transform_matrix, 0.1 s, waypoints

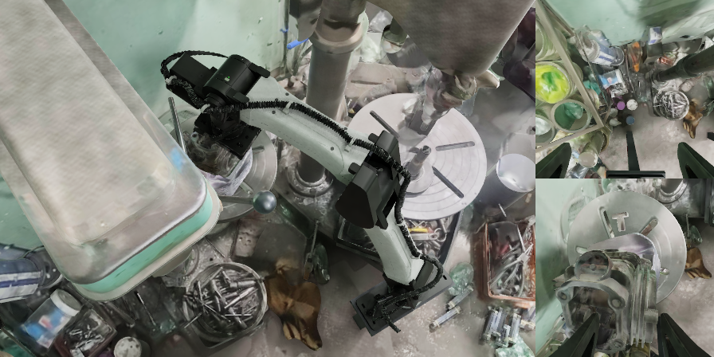R 402 -124 170, 23 -3 -97, -85 -49 -18, 56. L 272 356 284, 46 0 -89, 1 -100 1, 94. Camera -11 18 947, 36 -20 -91, -49 -87 0
right matrix: 0.469 -0.854 0.227 0.402 -0.873 -0.487 -0.028 -0.124 0.134 -0.185 -0.973 0.170; gripper: 0.056
left matrix: 0.889 0.012 0.458 0.272 0.013 -1.000 0.001 0.356 0.458 0.005 -0.889 0.284; gripper: 0.094

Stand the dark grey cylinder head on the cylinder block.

right matrix: 0.472 -0.828 0.304 0.386 -0.873 -0.487 0.029 -0.137 0.124 -0.279 -0.952 0.200; gripper: 0.058
left matrix: 0.889 0.011 0.458 0.272 0.012 -1.000 0.000 0.356 0.458 0.006 -0.889 0.285
